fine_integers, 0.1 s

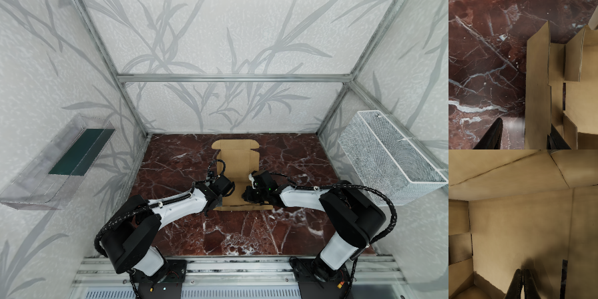R 297 -40 16, 28 54 -79, 2 -83 -56, 0. L 278 126 53, 46 11 -88, 4 -99 -10, 44. Camera -49 60 798, 64 0 -77, -1 -100 0
29698,-4043,1588,-25276,893,-3716,0,27791,12638,5345,-29422,-245,-7242,4372

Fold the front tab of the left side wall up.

28519,-5362,-450,-26026,1373,-3092,0,27810,11049,5878,-32322,-779,-7855,5217
